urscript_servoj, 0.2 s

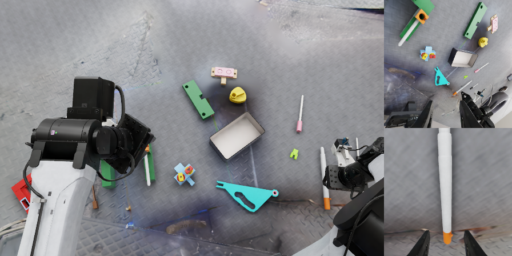R joints -64 127 80 -43 1 -42, 167 -519 57, -2 -1 -100, -38 -92 1, 44. L joints -19 105 104 -73 20 -59, 362 -18 317, 14 -41 -90, 58 -70 41, 35. Camera 165 -64 875, 34 -10 -93, -29 -96 0
servoj([-1.1222, 2.2228, 1.3991, -0.7492, 0.0241, -0.7287]) # right
rq_move(136) # right
servoj([-0.3305, 1.8314, 1.8167, -1.2656, 0.3546, -1.0366]) # left
rq_move(161) # left

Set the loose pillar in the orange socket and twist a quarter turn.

servoj([-1.1152, 2.2453, 1.3320, -0.6342, 0.0478, -0.7366]) # right
rq_move(138) # right
rq_move(158) # left
